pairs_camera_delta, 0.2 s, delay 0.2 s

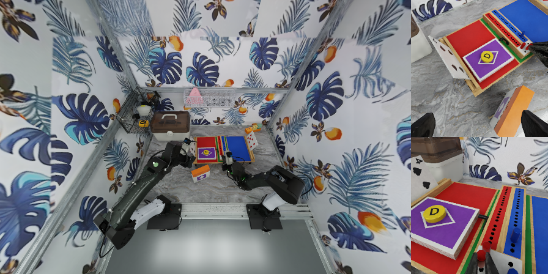R 128 146 877, -39 -55 74, 92 -30 26, 9. L -103 107 721, 37 -6 93, 86 40 -32, 89. Camera 899, 1 -63 -78

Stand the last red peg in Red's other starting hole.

R: position x=+1 y=+9 z=+5 rotation rx=-0.1 ry=+0.0 rz=-0.2 grip=-9 | L: position x=+0 y=+0 z=+0 rotation rx=-0.1 ry=+0.0 rz=+0.1 grip=+1
